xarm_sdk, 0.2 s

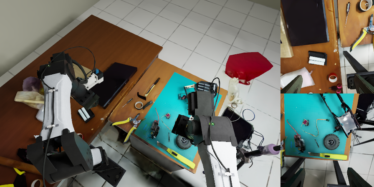R 276 -53 202, 26 2 -96, 11 -99 1, 73. L 183 367 177, 21 -2 -98, -14 -99 -1, 88. Camera 45 13 784, 40 26 -88, 54 -84 0
right.set_servo_cartesian([275.7, -53.4, 201.8, 179.6, -15.4, 6.5])
right.set_gripper_position(677)
left.set_servo_cartesian([183.0, 367.1, 176.6, -179.6, -12.1, -8.0])
left.set_gripper_position(809)

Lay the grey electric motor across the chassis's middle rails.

right.set_servo_cartesian([275.7, -24.2, 183.3, 179.3, -13.4, 5.3])
right.set_gripper_position(673)
left.set_servo_cartesian([169.8, 387.5, 154.6, -179.3, -10.1, -11.6])
left.set_gripper_position(807)
